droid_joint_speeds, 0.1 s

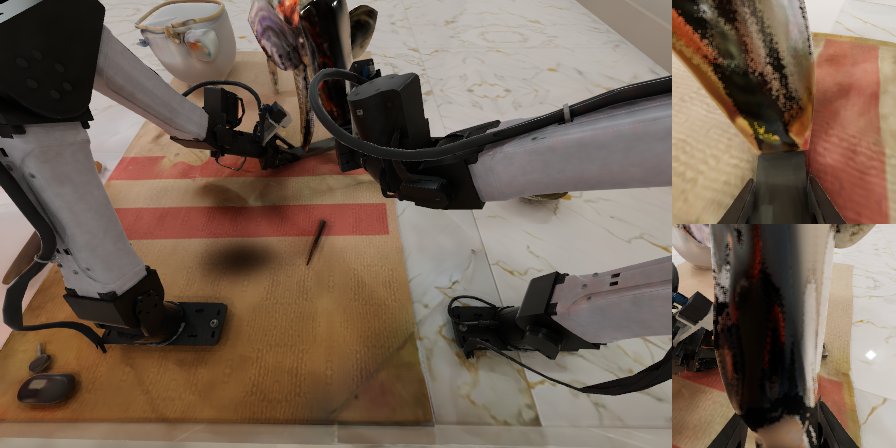R joints 53 89 44 16 32 15, 325 -21 163, 87 28 -41, 31 -95 1, 46. L joints -7 123 59 13 50 41, 427 126 19, 32 -80 -51, -92 -38 2, 35. Camera -30 0 454, 48 1 -88, 1 -100 -1

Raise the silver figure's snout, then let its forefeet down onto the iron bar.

[0.05, -0.35, 0.22, 0.20, 0.05, 0.22, 1.00, 0.00, 0.00, -0.01, 0.02, -0.01, 0.00, 1.00]
